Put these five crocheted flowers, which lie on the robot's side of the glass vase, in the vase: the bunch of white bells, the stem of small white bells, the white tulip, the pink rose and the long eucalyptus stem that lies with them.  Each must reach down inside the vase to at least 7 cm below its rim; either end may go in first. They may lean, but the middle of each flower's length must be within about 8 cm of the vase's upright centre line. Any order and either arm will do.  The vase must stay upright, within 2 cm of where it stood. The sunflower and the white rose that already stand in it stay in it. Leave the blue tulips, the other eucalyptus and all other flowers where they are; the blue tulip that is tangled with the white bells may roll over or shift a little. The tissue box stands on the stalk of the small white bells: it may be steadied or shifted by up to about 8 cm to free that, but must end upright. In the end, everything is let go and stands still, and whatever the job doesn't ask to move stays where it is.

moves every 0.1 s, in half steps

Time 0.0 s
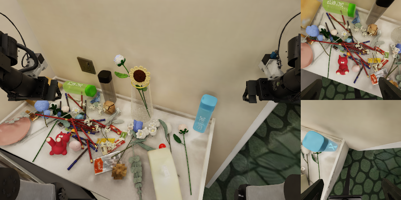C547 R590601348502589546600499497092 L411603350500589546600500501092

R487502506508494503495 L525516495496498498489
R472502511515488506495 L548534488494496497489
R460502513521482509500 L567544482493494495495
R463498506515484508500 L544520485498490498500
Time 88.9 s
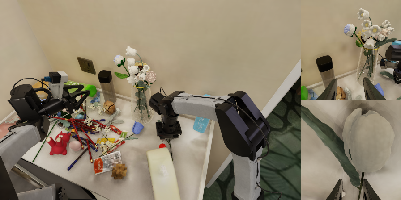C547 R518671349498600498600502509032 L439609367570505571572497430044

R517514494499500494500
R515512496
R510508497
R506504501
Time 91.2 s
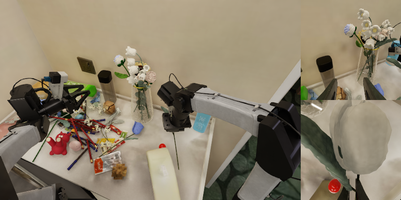C547 R522649349489598518599509513012 L439609367570505571572497430044

R519398527544494520490
R517398528546494522490
R519396527546494522490
R519396525546494522490
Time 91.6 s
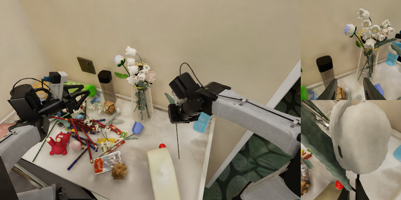C547 R524635354476588540597518518012 L439609367570505571572497430044

R519396525546494522490
R517398522544494520490
R518398520544494520490
R516400518544492521490
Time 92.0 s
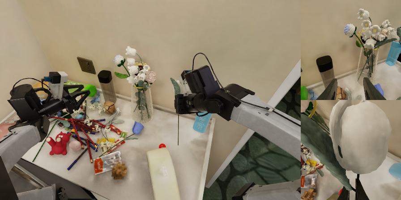C547 R525620359465572560594524525011 L439609367570505571572497430044

R516400518544492521490
R514400514544490521490
R511400511544490521490
R511400509541488523490
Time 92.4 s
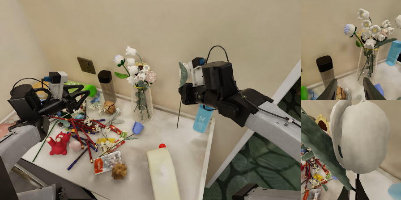C547 R528605364457550575590528533011 L439609367570505571572497430044

R509400509541488523490
R507402507542488521490
R505404505542486521490
R507404505542486521490
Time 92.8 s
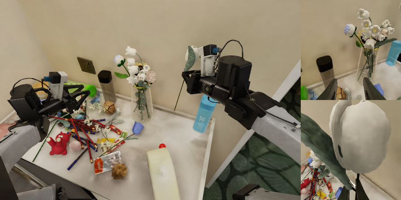C547 R530589369450524584585530542011 L439609367570505571572497430044

R508402503542486521490
R504406502542486521490
R500410504542486519490
R486432514534486516490
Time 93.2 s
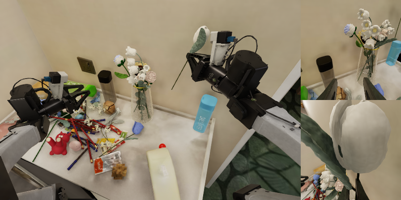C547 R531574372447497585581528552011 L439609367570505571572497430044

R471458527527488513490
R460488529515490510490
R461502523507492507490
R464502514503494504490
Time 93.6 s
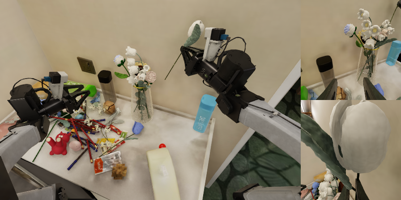C547 R527572378445484582578526557011 L439609367570505571572497430044

R471494508505494505490
R477488507505496505490
R483484506505498505490
R484482502505498505490
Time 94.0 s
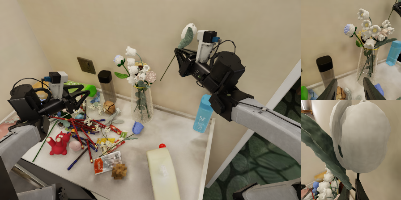C547 R522575381443484581576526559011 L439609367570505571572497430044

R486476502507498505490
R486474502507498505490
R486474502507498505490
R490468499507498505490
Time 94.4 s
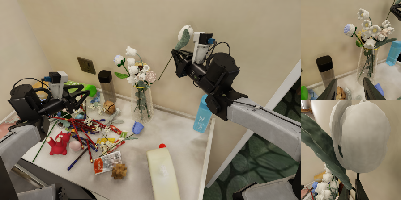C547 R520577383443484580576526559011 L439609367570505571572497430044

R495462495507500505490
R497460492507500505490
R499458492509500505490
R499458492509498505490
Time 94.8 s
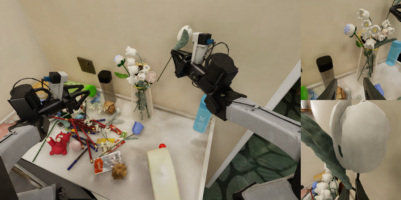C547 R520577383443484581576526559011 L439609367570505571572497430044

R499458492509498505490
R499462492507498505490
R499472492505498505490
R499484494
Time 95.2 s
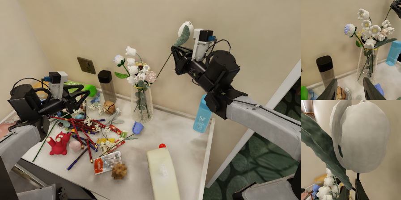C547 R520574383443480580576526560011 L439609367570505571572497430044

R500490496
R500490496
R500492496
R500494496
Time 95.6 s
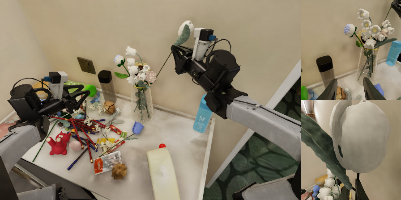C547 R519573383443480580576526560011 L439609367570505571572497430044

R500496496
R500496496
R500496496
R500496496
hold
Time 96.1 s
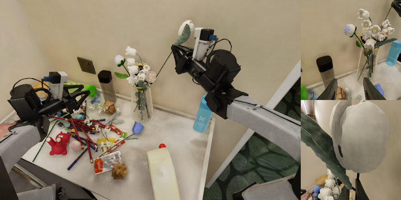C547 R520573382443479580575526560011 L439609367570505571572497430044

hold
hold
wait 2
R485504506500498502490
R471508510501496506490
